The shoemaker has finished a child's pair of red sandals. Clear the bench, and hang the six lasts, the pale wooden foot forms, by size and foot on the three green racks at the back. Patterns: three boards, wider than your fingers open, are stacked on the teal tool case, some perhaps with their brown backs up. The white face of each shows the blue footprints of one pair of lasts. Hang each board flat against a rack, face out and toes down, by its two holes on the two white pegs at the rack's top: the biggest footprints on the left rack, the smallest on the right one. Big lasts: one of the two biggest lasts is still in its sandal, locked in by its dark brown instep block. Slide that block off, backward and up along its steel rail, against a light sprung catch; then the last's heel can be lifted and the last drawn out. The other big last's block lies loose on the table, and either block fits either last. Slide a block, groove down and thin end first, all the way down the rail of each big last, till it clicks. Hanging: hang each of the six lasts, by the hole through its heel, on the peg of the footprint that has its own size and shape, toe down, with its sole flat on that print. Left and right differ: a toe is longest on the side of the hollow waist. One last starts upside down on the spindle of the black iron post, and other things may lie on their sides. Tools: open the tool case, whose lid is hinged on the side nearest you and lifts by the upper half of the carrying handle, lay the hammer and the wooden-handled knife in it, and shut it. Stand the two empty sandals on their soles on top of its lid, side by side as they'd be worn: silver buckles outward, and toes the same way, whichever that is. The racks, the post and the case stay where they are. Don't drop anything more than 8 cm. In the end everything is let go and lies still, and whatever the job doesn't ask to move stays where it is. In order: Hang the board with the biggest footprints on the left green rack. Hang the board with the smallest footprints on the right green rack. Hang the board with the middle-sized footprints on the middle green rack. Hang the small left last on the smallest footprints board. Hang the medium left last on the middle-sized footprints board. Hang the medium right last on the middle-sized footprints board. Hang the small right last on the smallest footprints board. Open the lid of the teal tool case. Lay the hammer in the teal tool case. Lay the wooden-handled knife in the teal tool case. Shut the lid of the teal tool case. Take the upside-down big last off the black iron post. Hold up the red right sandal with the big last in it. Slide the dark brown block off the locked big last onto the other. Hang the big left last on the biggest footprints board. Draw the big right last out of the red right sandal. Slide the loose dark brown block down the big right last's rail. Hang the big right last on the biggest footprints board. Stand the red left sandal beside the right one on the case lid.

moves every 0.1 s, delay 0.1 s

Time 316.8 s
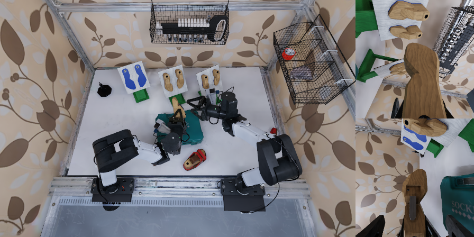C563 R506689363411523538525597499077 L497691358515500599475403504034

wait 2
R494502503
R487503506
R481504509
R479501511
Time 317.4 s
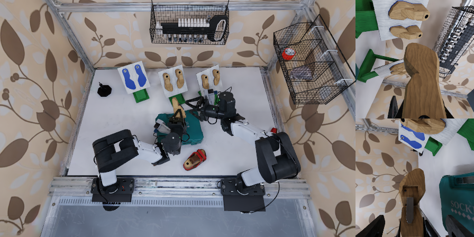C563 R503691363410525536526596497077 L497691358515500599475403504034

R480498513502502501500
R481496514503503502500
R488495512503503502500
R489496511503503502500
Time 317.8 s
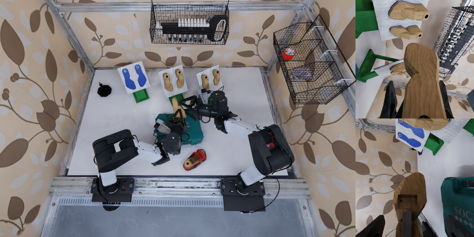C563 R496693365410526536527596497077 L497691358515500599475403504034

R489496511502503502500
R487495510502502502500
R491495508502502501500
R494495507502502501500
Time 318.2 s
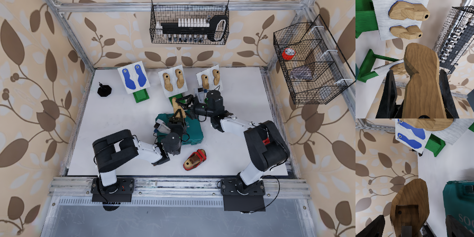C563 R493693367410526536526596497077 L497691358515500599475403504034

R494496508502502501500
R492497508502502501500
R491498507
R491497507502502502500
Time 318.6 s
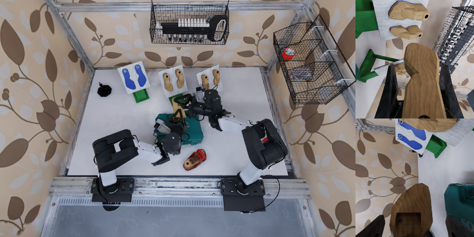C563 R491694369411526537527596497077 L497691358515500599475403504034

R495496506502502502500
R497495505502502502500
R499494505502502502500
R499494504502502502500
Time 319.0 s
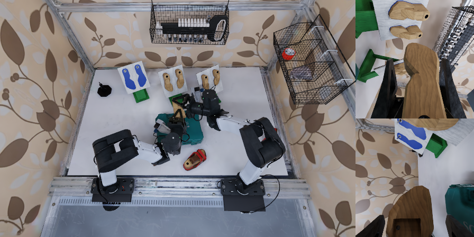C563 R489694369410526537526596497077 L497691358515500599475403504034

R499494504
R499495503
R499495503
R500497502
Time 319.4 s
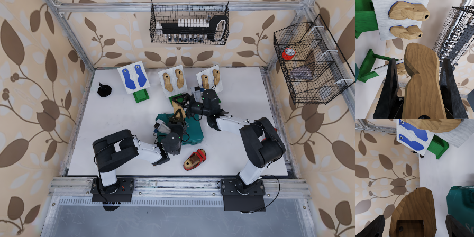C563 R489693370411524538525597498077 L497691358515500599475403504034

hold
hold
hold
hold
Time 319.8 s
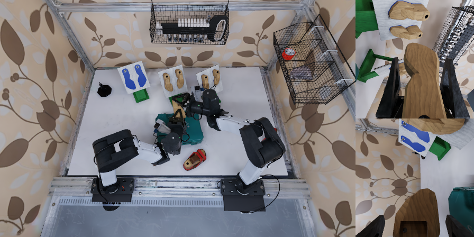C563 R489692370411523538525597499077 L497691358515500599475403504034

hold
R500501500500500499460
R500501500500500500460
R500501500500500499460
R500500500500499500460
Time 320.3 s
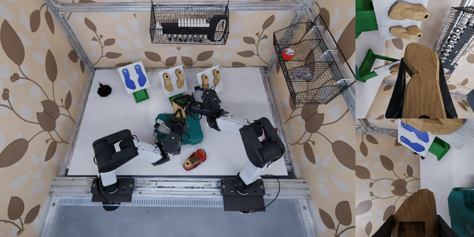C563 R489693370411524539525597498050 L497691358515500599475403504034

R500500500500499500460
R500500500500500500460
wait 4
L500500500500500500520
L500500500500500500520
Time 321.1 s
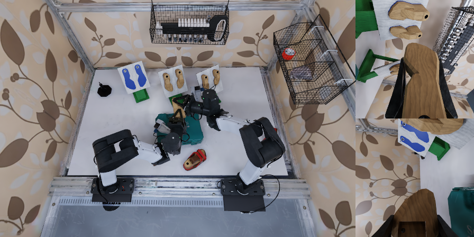C563 R489693370411524539525597498050 L496691358515500599475403504035

L500500500500500500518
hold
R500498499
R500498499
R500498499 L497497499
R500498499 L494494497501500499500
R500498500 L493495489
R500498499 L492495480
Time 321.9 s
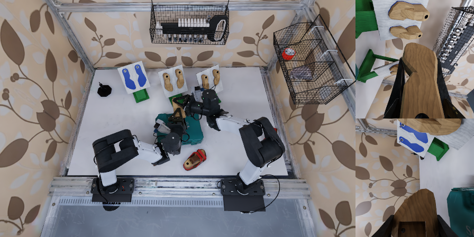C563 R489693370411524539525597498050 L496691357515500599475403504053

R500498499 L492494472
L490492470
R496493494503498495490 L488493472501498500500
R492488489506497490490 L487494474501497500500
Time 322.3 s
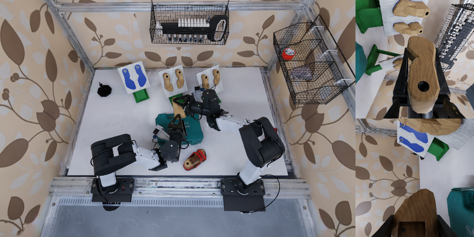C563 R489694370411525539526596498050 L496691347518500598475403504053

R484487483508496484490 L481495488498499503500
R478485480510496479490 L475496500495501506500
R476502481508497475490 L465493508492505510500
R478521482504498471490 L461495510490510514500
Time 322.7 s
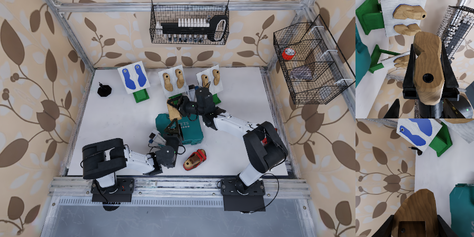C563 R480688364414535536541591509050 L490688345518502598477403506053

R481532482503499469490 L460500508488514518500
R482535482504499467490 L462506506486517522500
R484548477502498465490 L459505509485515522500
R487561471499497462490 L456503511486514521500
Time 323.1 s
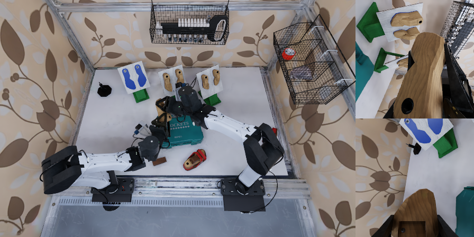C563 R469683363421544543555581519050 L478682347533514593489402519055

R498567470495495465490 L468509508489509519500
R508572468493493467490 L481514506492504518500
R515575466492490469490 L490515505495501517500
R515573465492488470490 L491514505497499516500
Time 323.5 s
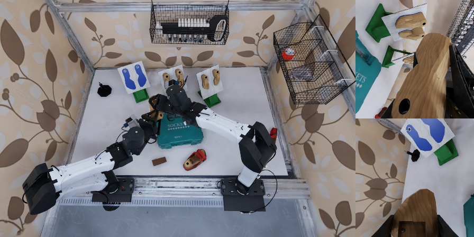C563 R466682364427548549561578515050 L473681348541523588494404528057

R513570465493487472490 L490511505499499515506
R512568465493487472490 L489510505500498515500
R512567465494487473490 L489509506500498515500
R511567465494486473490 L489509506500498515500
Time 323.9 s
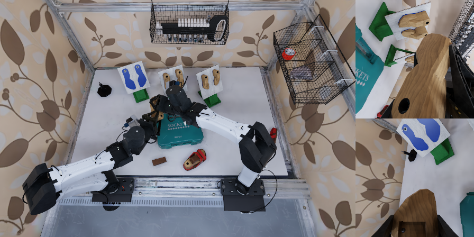C563 R466683364428549549562577514050 L473682348542524588494404529057

R511567465494486473490 L489509506500498515500
R511567465494486473490 L489509506500498515500
R511566465494486473490 L489509506500498515500
R511566465494486473490 L489509506500497515500
R511566465494486473490 L489509506501497515500
R500500500500500500490 L500500500500500500500
hold
R500503498
R500504498
R500504498 L497499497500499501514
R500504498 L495498492500500501509
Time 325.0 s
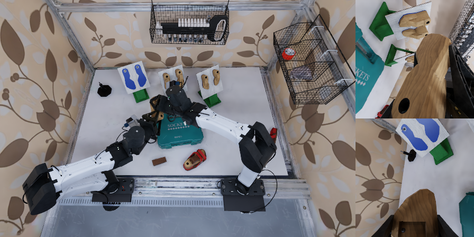C563 R466683364428550549562577513050 L473682348542524587494405529062

R500503498 L492497488
R500502498 L489492485
L486493483
R501502501 L484494484
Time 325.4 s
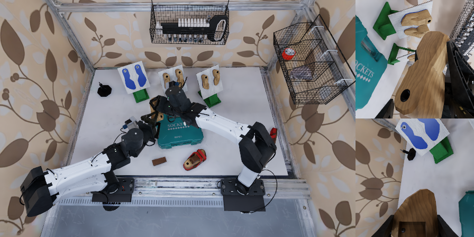C563 R466683363428550548563576514050 L471681343544525586496404529066

R501501501 L484497485500497499500
L487505490499497501500
L488509492498497502500
L489509493498497502500
